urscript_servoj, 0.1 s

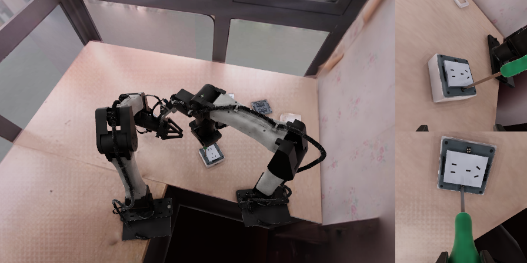R joints 49 93 90 -87 0 109, 186 -20 186, -1 0 -100, -87 -49 1, 25. L joints -2 114 74 -85 64 84, 264 72 127, -28 -89 -36, -75 -3 66, 50. Camera -142 23 865, 48 -3 -88, -10 -99 -2
servoj([0.8470, 1.6241, 1.5656, -1.5223, -0.0005, 1.9038]) # right
rq_move(186) # right
servoj([-0.0267, 1.9945, 1.2936, -1.4907, 1.1126, 1.4579]) # left
rq_move(120) # left

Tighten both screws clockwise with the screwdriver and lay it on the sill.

servoj([0.8473, 1.5878, 1.5799, -1.5296, 0.0026, 1.8695]) # right
rq_move(255) # right
rq_move(121) # left
